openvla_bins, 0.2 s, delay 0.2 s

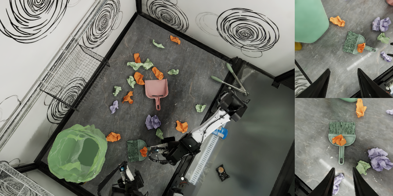R 74 270 1099, -56 20 80, -12 -98 17, 40. L -86 382 1003, -15 -23 96, 92 -40 5, 64. Camera 1224, 0 -20 -98

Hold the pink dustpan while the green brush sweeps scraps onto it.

120 131 141 126 122 129 145 128 128 128 128 128 128 176
